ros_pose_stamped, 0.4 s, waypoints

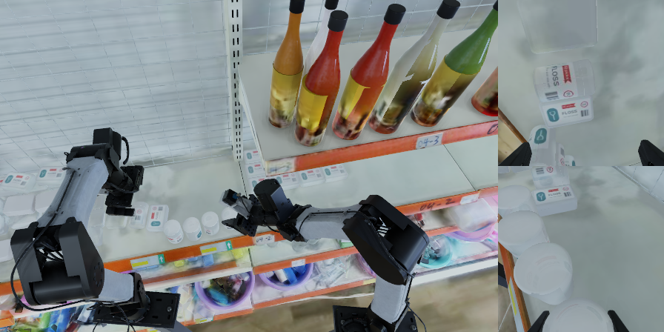R 256 95 63, 19 81 -55, 98 -22 1, 48. L 262 356 123, 14 -5 -99, 99 0 14, 89. Camera -112 27 885, 55 2 -83, 7 -100 2
right_pose: {position: {x: 0.2563, y: 0.0948, z: 0.0625}, orientation: {x: -0.686, y: -0.553, z: -0.371, w: 0.293}}
right_gripper: {position: 0.0479}
left_pose: {position: {x: 0.2620, y: 0.3560, z: 0.1226}, orientation: {x: 0.706, y: 0.704, z: 0.032, w: 0.070}}
left_gripper: {position: 0.0894}

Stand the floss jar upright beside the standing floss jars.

right_pose: {position: {x: 0.2557, y: 0.0948, z: 0.0624}, orientation: {x: -0.688, y: -0.549, z: -0.371, w: 0.296}}
right_gripper: {position: 0.0032}
left_pose: {position: {x: 0.2515, y: 0.3742, z: 0.0973}, orientation: {x: 0.673, y: 0.739, z: -0.005, w: -0.001}}
left_gripper: {position: 0.0904}
